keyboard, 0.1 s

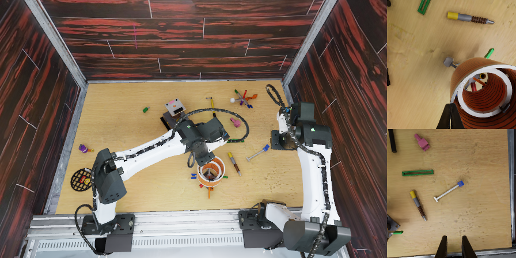R 320 706 356, 2 93 38, 100 -1 -3, 16. L 54 772 325, 23 96 14, 49 1 -87, 4. Camera 936, 1 86 50, 100 -1 0

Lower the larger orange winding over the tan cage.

R> x1 L> f3 x4
